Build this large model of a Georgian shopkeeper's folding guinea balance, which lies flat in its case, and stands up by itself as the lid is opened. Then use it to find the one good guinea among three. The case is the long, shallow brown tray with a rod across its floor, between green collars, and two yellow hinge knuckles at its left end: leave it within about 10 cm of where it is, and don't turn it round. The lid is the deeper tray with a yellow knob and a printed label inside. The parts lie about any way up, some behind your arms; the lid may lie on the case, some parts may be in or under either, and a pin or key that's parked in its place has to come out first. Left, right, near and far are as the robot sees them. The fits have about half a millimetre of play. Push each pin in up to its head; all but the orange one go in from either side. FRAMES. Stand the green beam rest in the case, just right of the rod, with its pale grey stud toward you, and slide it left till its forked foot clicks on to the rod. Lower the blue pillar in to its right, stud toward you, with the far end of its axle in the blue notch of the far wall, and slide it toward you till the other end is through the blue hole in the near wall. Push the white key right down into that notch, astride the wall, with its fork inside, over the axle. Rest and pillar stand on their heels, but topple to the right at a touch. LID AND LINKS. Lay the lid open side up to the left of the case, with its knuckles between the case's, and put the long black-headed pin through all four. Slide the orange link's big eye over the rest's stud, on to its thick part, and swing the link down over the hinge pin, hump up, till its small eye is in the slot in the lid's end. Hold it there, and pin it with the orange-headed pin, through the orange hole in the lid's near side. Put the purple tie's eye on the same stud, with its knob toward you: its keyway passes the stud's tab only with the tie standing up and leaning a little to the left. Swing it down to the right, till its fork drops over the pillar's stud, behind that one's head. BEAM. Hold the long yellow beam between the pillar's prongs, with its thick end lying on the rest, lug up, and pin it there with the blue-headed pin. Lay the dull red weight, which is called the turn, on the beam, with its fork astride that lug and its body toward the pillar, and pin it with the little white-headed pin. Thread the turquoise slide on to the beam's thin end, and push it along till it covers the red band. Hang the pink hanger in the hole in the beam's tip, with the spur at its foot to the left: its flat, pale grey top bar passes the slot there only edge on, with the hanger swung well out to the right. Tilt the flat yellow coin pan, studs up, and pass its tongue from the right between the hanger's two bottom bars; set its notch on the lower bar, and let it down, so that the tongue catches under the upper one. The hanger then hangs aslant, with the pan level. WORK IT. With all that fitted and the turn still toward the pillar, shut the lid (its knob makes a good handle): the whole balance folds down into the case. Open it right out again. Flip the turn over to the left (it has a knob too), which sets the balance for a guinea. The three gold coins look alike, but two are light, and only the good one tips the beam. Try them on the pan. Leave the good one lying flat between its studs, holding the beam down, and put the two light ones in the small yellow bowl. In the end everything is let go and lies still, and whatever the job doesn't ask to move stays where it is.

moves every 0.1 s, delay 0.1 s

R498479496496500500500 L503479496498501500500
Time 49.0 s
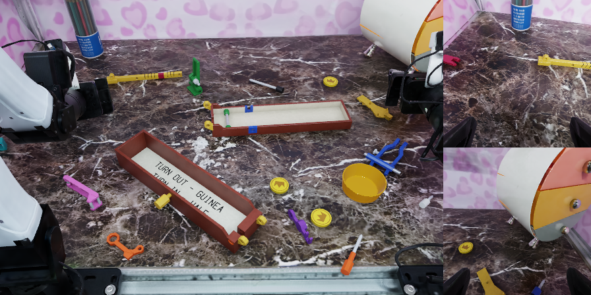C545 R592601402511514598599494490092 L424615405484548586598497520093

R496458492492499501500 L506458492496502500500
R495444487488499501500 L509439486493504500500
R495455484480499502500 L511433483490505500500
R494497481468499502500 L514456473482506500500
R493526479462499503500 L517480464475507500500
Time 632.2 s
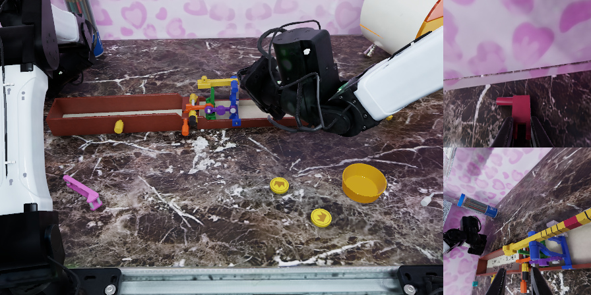C545 R507598395455535582561579499023 L381630429415553502511514598018

L500500499499500500495
L500499500500500500505
hold
hold
R506500497493500502500 L506486501
R513500495486499504500 L512473501
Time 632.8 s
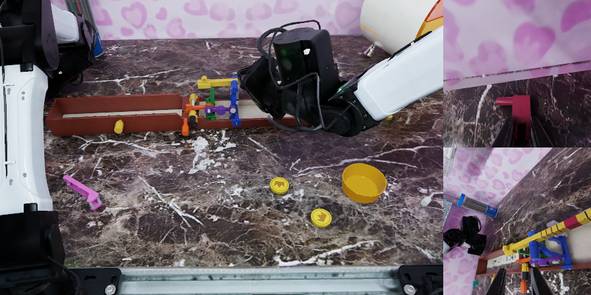C545 R507599395455536582561579499023 L381630429416554501511515598018

R517498491480499506500 L525467505500505498500
R518495489478499508500 L536462509500508496500
R510499488482498506500 L533465509502508497500
R510506485480497505500 L533468514502512495500
R512510484477497504500 L529472516502515493500
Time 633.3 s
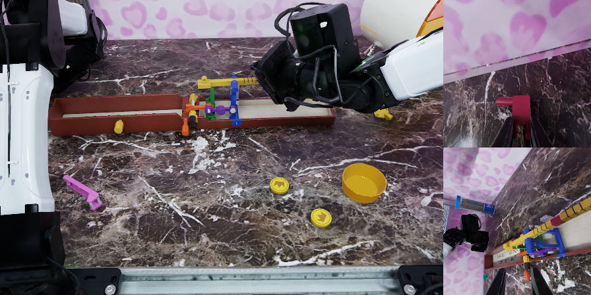C545 R512596393451547573555582484023 L391626429419558504520522596018

R516506484475498505505 L530478517500519491500
R516500484475498507505 L533482519500521490500
R515500481474497507500 L536483521500523491500
R516504479472497507500 L540482524501525491500
R516505477471497506500 L542480524502526492500
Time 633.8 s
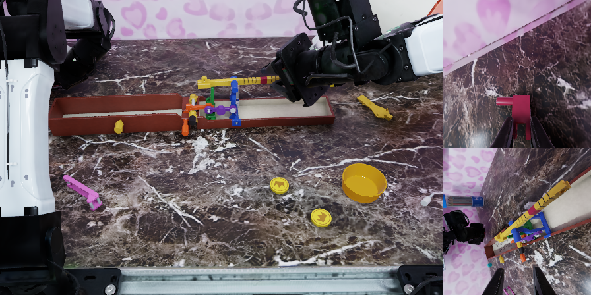C545 R519596391447561559549579463027 L401627431429569514544528586018

R516504476471497507500 L540478524503526492500
R516503475471497507500 L540477524504526492500
R516502474471496507500 L541477523505527493500
R516502473471496507500 L542477522505527493500
R515502473471496507500 L544477521505528494500
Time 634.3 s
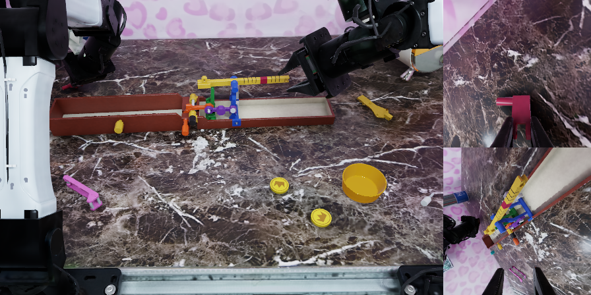C545 R526596387441571539544569442027 L413627434443577528569527567018

R515504472470496507500 L545476522506529494500
R515506472469496507500 L545475520507529495500
R515507471469496507500 L545474519508529495500
R515505470469495507500 L545472518508529496500
R514503470470495507500 L546471518509529496500
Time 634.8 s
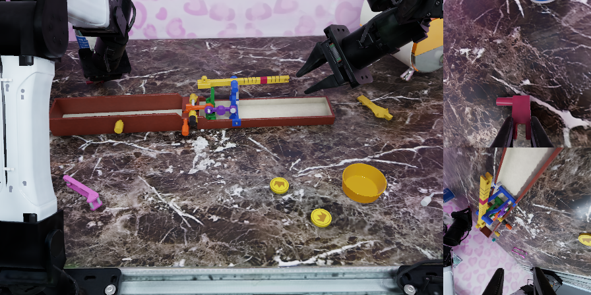C545 R533595382434573517538552424027 L426627437459582541588524540018

R514501470470495508500 L546469517510529496500
R514500469470495508500 L546467516512529497500
R514499468469495509500 L546464516513529497500
R514498468469495509500 L545462515514529498500
R514496468469496509500 L545459516516528498500
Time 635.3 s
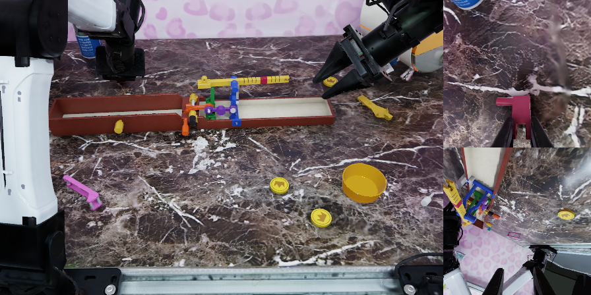C545 R540595379428569495537532413027 L439626436478583551597521509018

R508495471476496507500 L545457514517528499500
R502493474482497506500 L546456513517528499500
R498493478488498505500 L546455512518528499500
R497493483490499504500 L545455511518528499500
R498495486491500503500 L544454508519528499500
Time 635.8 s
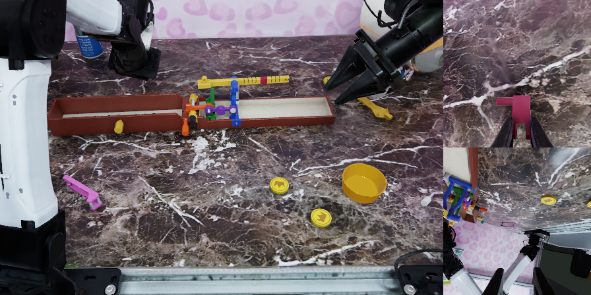C545 R542595375425564484538522410027 L451622435495581559595521479018

R498495487491500503500 L545453507520528499500
R498496489492500502500 L545452505521528499500
R499498491494500501500 L546451504521529499500
R499499495496500500500 L545450503522528499500
R500500497 L544449501523528499500
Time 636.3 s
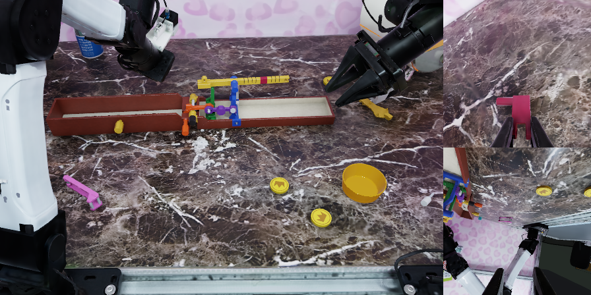C545 R542593372424561480538517409027 L463619433514576564584525452018

L544449499523528499500
L544449497524528499500
L544448495525527498500
L543448493525527498500
L542447492526527498500
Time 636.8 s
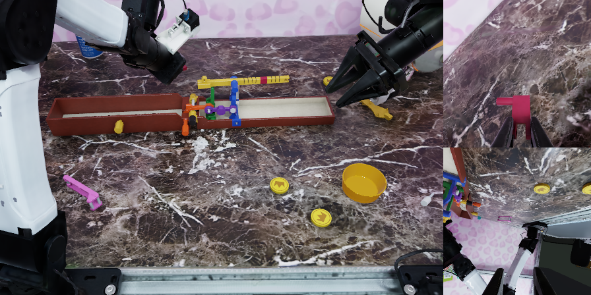C545 R542593371424561479538516409027 L474614428532569565565534433018

L542445491526527498500
L541445488527527498500
L540446486527527498500
L539446484528526498500
L538447483528526498500
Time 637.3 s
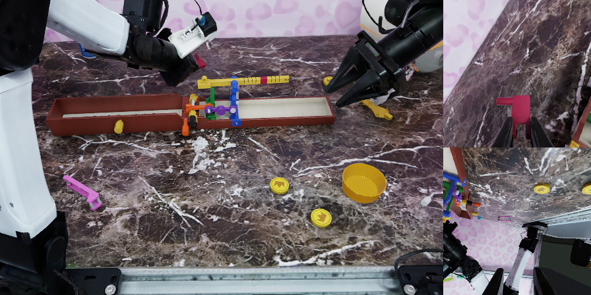C545 R542593371424561479538516409027 L484608422549559564543547423018

L537447480529526498500
L537446479529526498500
L535447477529525497500
L534447475530525497500
L532448473530524497500
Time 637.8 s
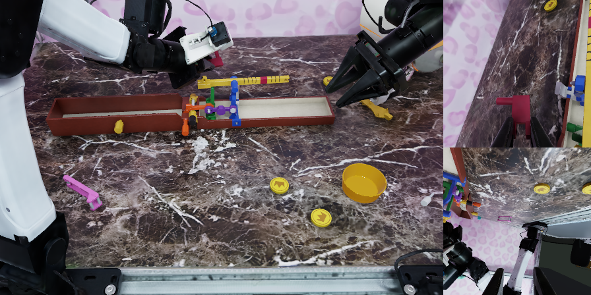C545 R542593371424561479538516409027 L493603415564549559520563425018

L531448471530524497500
L530448470531524496500
L529449469531524496500
L527451467531524495500
L526451466531524495500
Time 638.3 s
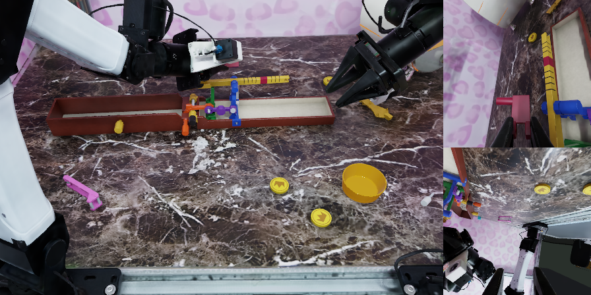C545 R542593371424561479538516409027 L500597406577539551501578438018

L524452463531523495500
L523452462532523495500
L521453460532523494500
L520455460532522494500
L518457459532522494500
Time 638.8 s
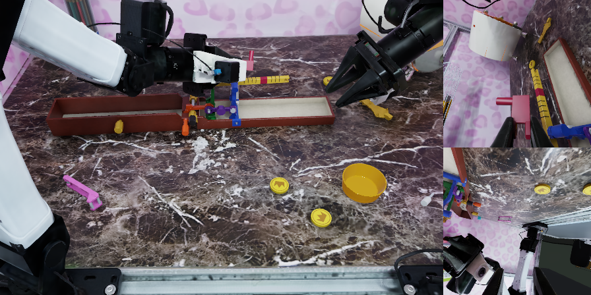C545 R542593371424561479538516409027 L505592395588528539489591460018

L517458457532522494500
L515459457532521493500
L514461456532521493500
L514464455532521492500
L514467455532521492500
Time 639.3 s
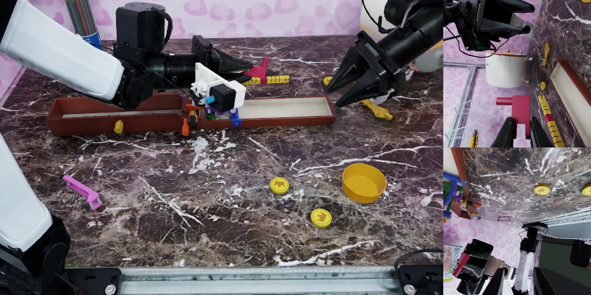C545 R542593371424561479538516409027 L510587383595519525484598487018

L519479458530519492500
L523489462528517492500
L527501473522512492500
L528512484516508493500
L526512491513505493500
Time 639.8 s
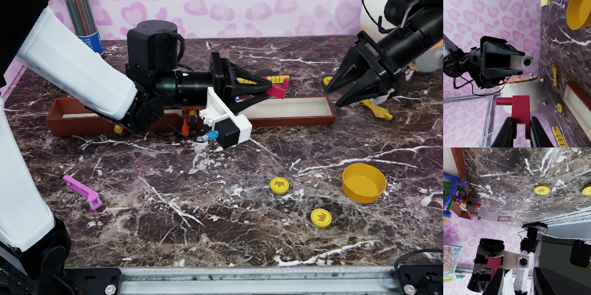C545 R542593371424561479538516409027 L518593373599513511486599509018

L517498495512502493500
L515490497512501492500
L515485499512500491500
L517490498510501492500
L516491498509501492500
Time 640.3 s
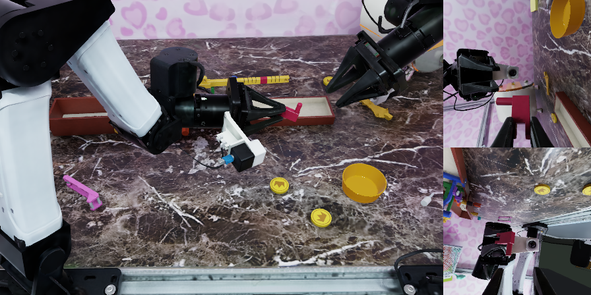C545 R542593371424561479538516409027 L524602372599513510486598512018

L513486499509501492500
L511482499509501492500
L511481498508501492500
L511482498508501492500
L511485497507501493500
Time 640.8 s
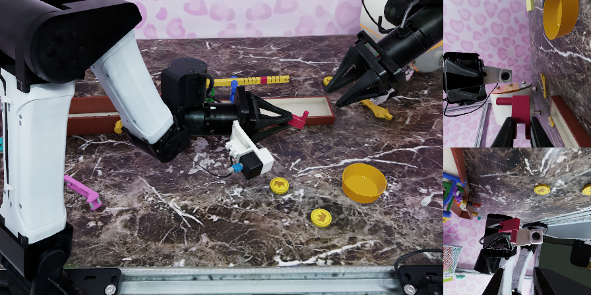C545 R542593371424561479538516409027 L527605373599512510486598514018

L510486497507501493500
L508482497507501493500
L507479497507501493500
L506477497507502493500
L506477496506502493500
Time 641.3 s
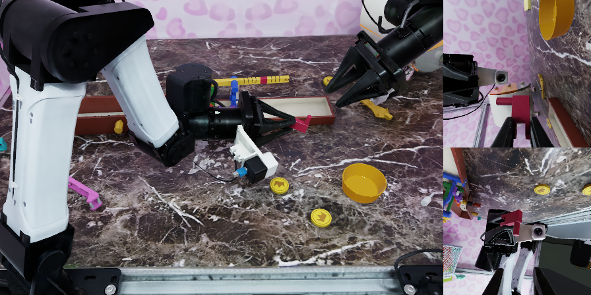C545 R542593371424561479538516409027 L528608373599512511486598514018

L505478496506502493500
L505479495506502493500
L504480496505502494500
L503484497504501495500
L501487499503501496500
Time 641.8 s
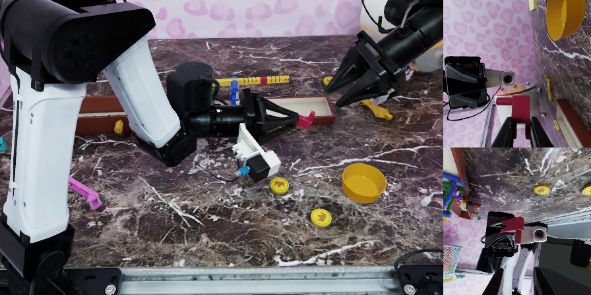C545 R542593371424561479538516409027 L529605373599508510490598517018

L501490499502501497500
L500493499
L500496499
L500497499
L500498500
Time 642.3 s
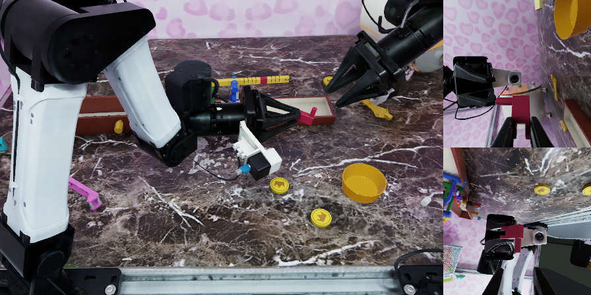C545 R542593371424561479538516409027 L529603372599506510493598519018

hold
hold
hold
hold
R493504498498501501500
R487507496496501502500
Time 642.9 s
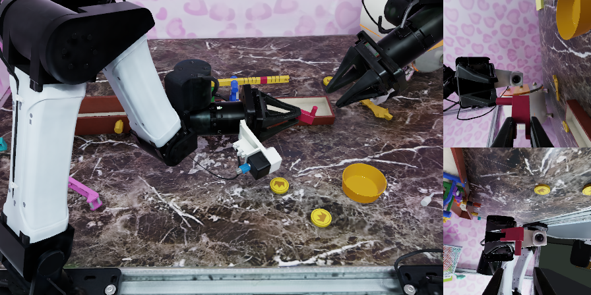C545 R542594371424561479538516409027 L529602372599505509493598519018

R485508495496501503500
R485506498497501503500
R487504501498502504500
R488503502499502504500
R489503501499502504500
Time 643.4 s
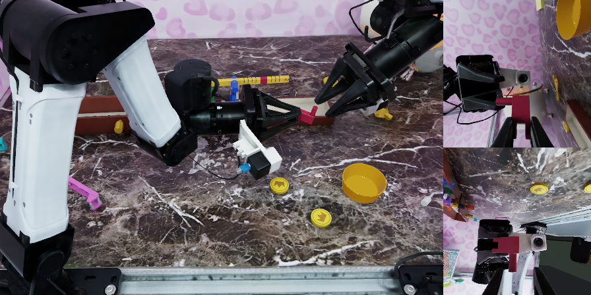C545 R537597369424560476538511408027 L530602372599505509493598519018

R490502501500502503500
R490501501500501503500
R491500502501501503500
R492499502501501503500
R494498502501501503500
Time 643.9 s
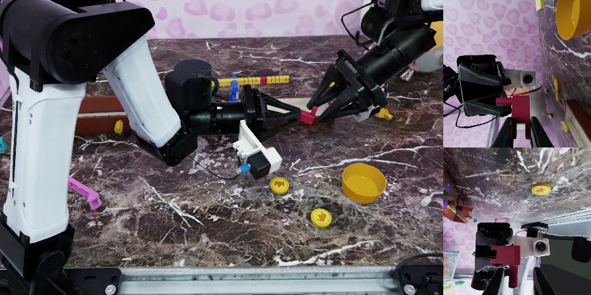C545 R534600368424560476537511408027 L530602372599505509493598519018

R495497502501501503500
R496496502501501503500
R497495501501501503500
R497495501501501503495
R497495501501500503495
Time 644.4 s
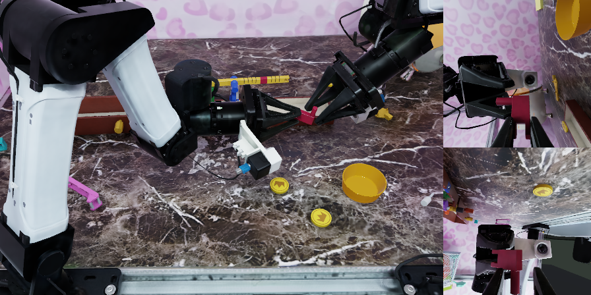C545 R534600369423560476537510408026 L530602372599506509493598519018

R497495501501500503490
R498495501501500502490
R499496500501500501490
R500497500501500501493
R500498500501500500494
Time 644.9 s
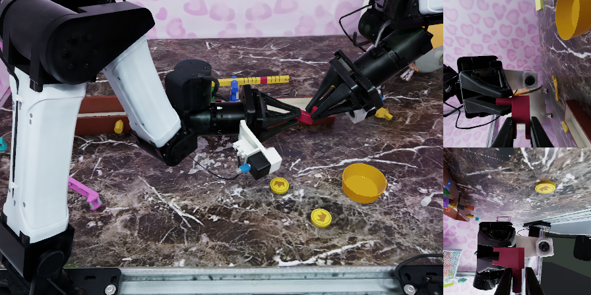C545 R533600369422558477536511407008 L530602372599506509493598519018

R500498500501500500495
R500498500501500500495
R500498500501500500495
R500499500501500500495
R500499500501500500505
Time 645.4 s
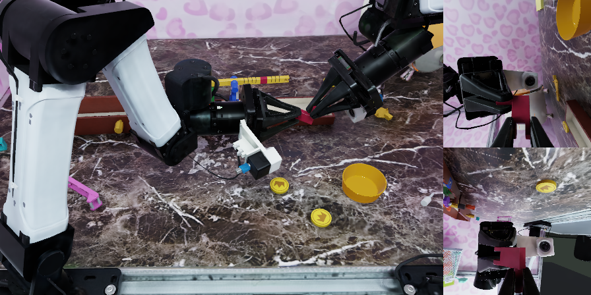C545 R533599369422558477536512407006 L530602372599505509493598520018

hold
hold
hold
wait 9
L500502499499500501514
L499502499499499501513
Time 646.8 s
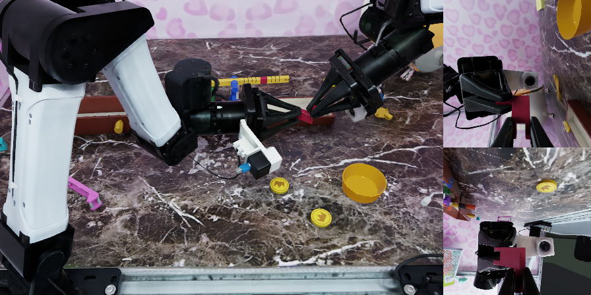C545 R533599369422558477536512407006 L530602372599505509493598520022

L490501499500499501509
L482500500
L481498498
L481494499
L484493497503502499500
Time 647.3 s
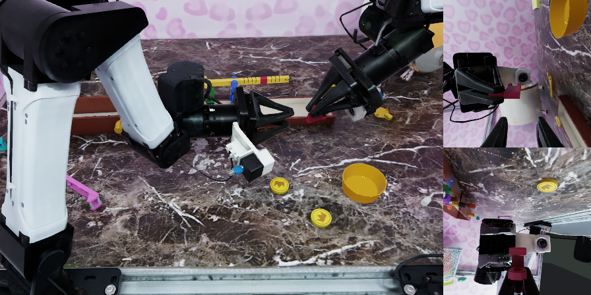C545 R533599369422558478536513408006 L525603373599507512491598517030

L486493495503502499500
L488493495504503498500
L489493495504503498500
L489493496504503498500
L488492496504502498500
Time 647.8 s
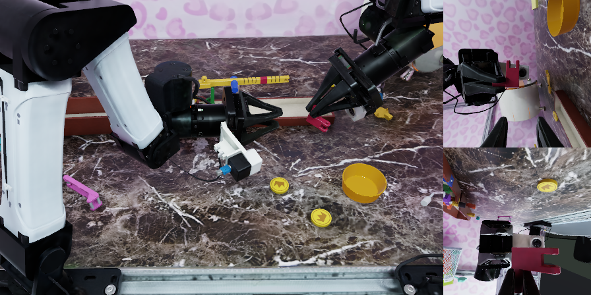C545 R533599369422558478536513408007 L521604372599508511490598516030

L490491496505502498500
L493491496505502498500
L496492496505502498500
L497493497504502498500
L497493497504502499500
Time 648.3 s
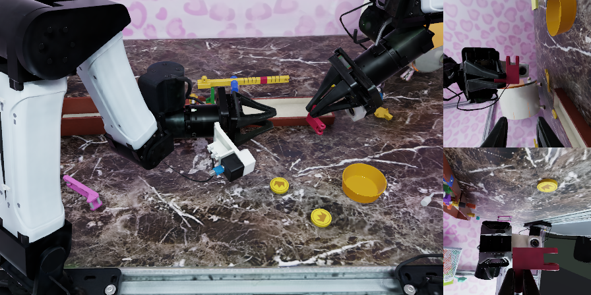C545 R533599369422558478536513408006 L519603372599507511491598516030

L498493497504502499500
L498493498504502499500
L498496498503501499500
L498499498
hold
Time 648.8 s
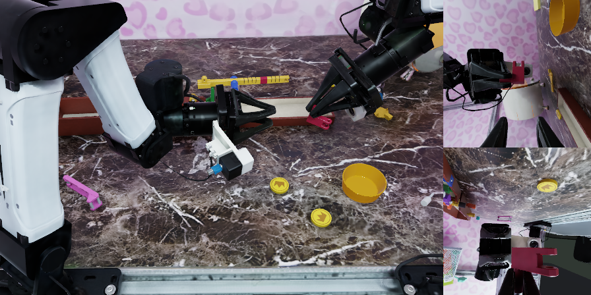C545 R533599369422558478536513408007 L518602371599506510492598518030

hold
hold
hold
hold
hold
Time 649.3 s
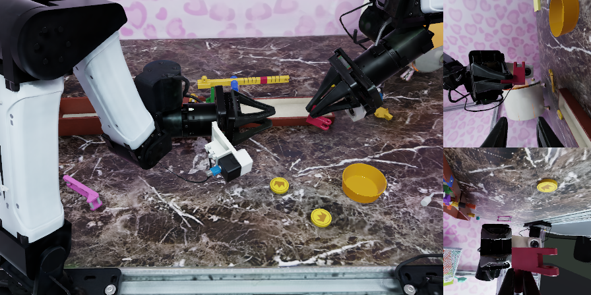C545 R533599369422558477536513408007 L518601371599506510493598519030

hold
hold
hold
hold
hold
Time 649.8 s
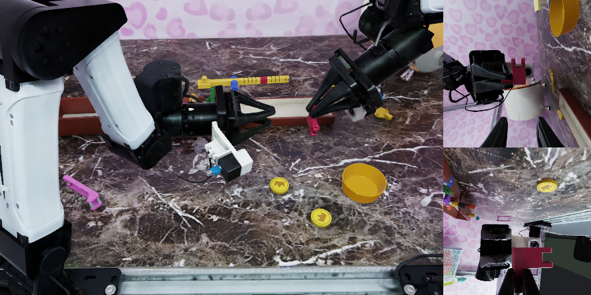C545 R533599369422558477536513408007 L518601371599506510493598520030

hold
hold
hold
hold
hold
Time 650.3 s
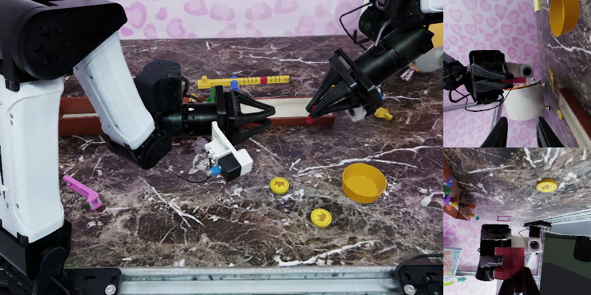C545 R533599369422558477536512408007 L518601371599506510493598520030

hold
hold
hold
hold
hold
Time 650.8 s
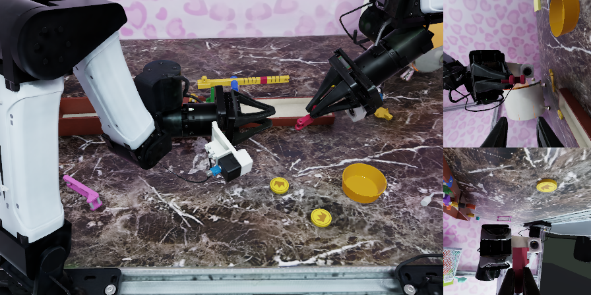C545 R533599369422558477536512408007 L518601371599506510493598520030

hold
hold
hold
hold
hold
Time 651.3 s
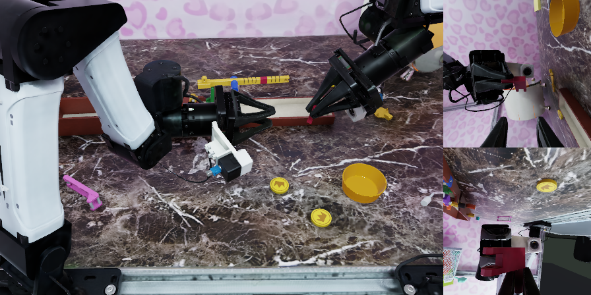C545 R533599369422558477536512408007 L518601371599506510493598520030

hold
hold
hold
hold
hold
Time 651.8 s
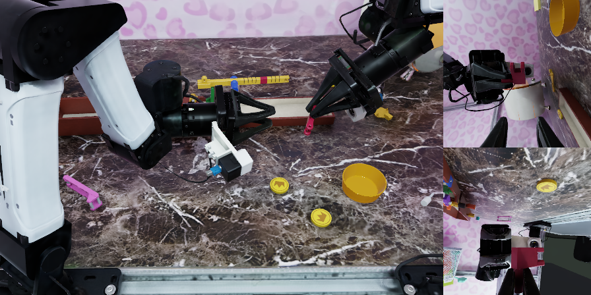C545 R533599369422558477536512408007 L518601371599506510493598519030

hold
hold
hold
hold
hold
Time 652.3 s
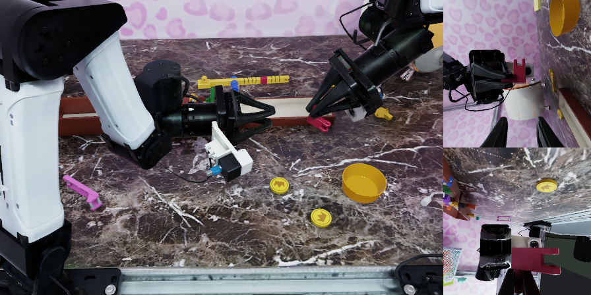C545 R533599369422558477536512408007 L518601371599506510493598519030

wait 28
L494501501495497503500
L488502502489493506500
L483501503484490508500
L480503504481488509500
L480508504479487510505
L479514504477486511505
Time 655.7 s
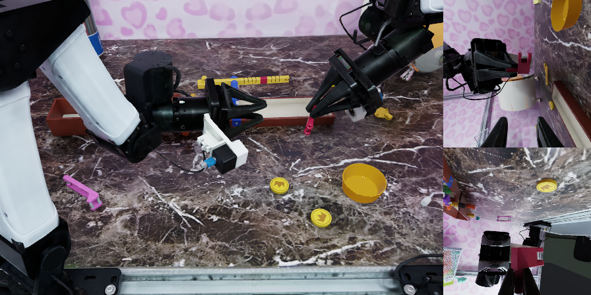C545 R533599369422558477536512408007 L512598372597513519485599506032

R496503500505496496500 L479515503476486512505
R492506500511493492500 L478515503475486512500
R489509501516491488500 L477516502475486512500
R487510503520490486500 L477516502475486512500
R489508507522491486500 L477515502475486512500
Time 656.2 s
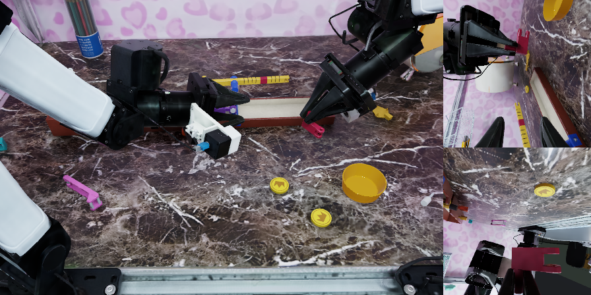C545 R529602366429565475546516412007 L504599373590531530475594478037

R490506509524492486500 L477511503475486512500
R491505511525492486500 L477508503476486511500
R491505511526492485500 L477508502476486511500
R491506512526492485500 L477509500476486511500
R491505513526493485500 L476509500476486511500
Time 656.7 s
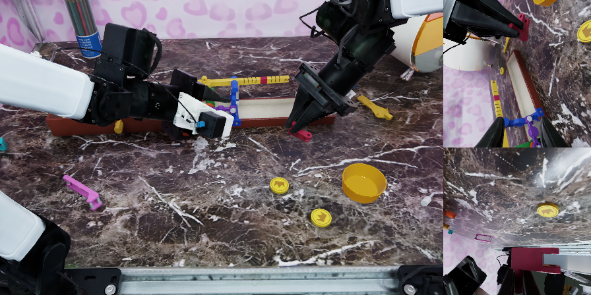C545 R524607366444581481561525425007 L496601374579550534470581450037

R491505514526493486500 L476507499476486511500
R491504515526493486500 L476506499476486511500
R491503516526493487500 L476505497476486511500
R491503517527493487500 L476505497477486510500
R490502517528492487500 L475506496476486510500
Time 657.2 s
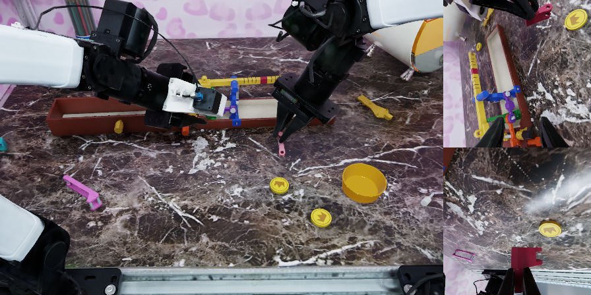C545 R520611365460591493575528440007 L488601375566568532473562426037

R490502517528492487500 L475508495476486511500
R490503517527491487500 L476508495475487511500
R490504518527492487500 L476509494475487511500
R490505518527492486500 L476508494475487511500
R490507518527492486500 L476507493476487511500
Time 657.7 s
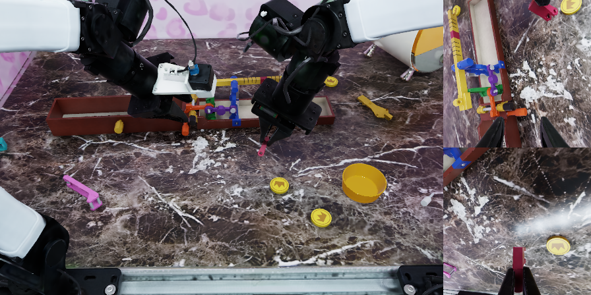C545 R515614366474596512587528459007 L479602376551582524482538409037

R490507518527492486500 L476507492476487510500
R490505519527492486500 L476506492476487510500
R489503519527492487500 L476506491475487510500
R489502519528492487500 L476505491475487510500
R488501519528491487500 L483504490481491508500
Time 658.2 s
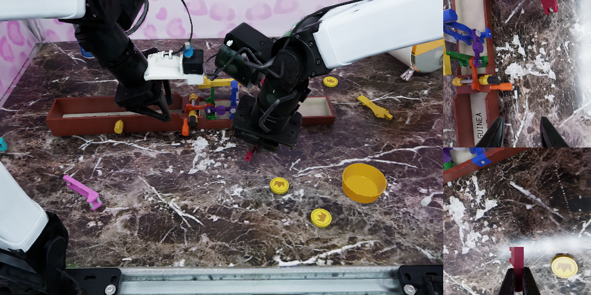C545 R510618367487594530595520478007 L471602378538592510496513401037

R488501519528492487500 L489503489487495505500
R492498519522495491500 L496502489492498503500
R492496518522496492500 L498501493494500501500
R493494517521496493500 L499500495496500501500
R491495515521495492500 L500500496496501500500
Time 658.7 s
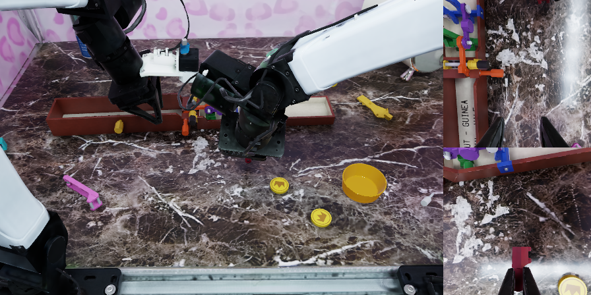C545 R507621369494588546599511492007 L468603376533594504501504400037

R491497513520495492500 L500500498
R492496514520496493500
R492495514520496493500
R493493513518497495500
R495492513515499497500 L502499500
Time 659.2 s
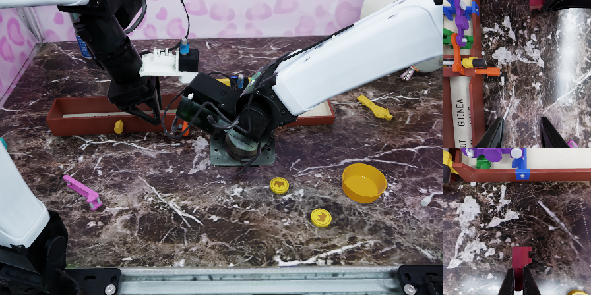C545 R504623369498582557600501502007 L468603375533595501501501400037

R497491512512500499500 L502499500
R499490512511501499500 L502499500
R499491510510501500500
R499492510509502500500
R499492509509502500500
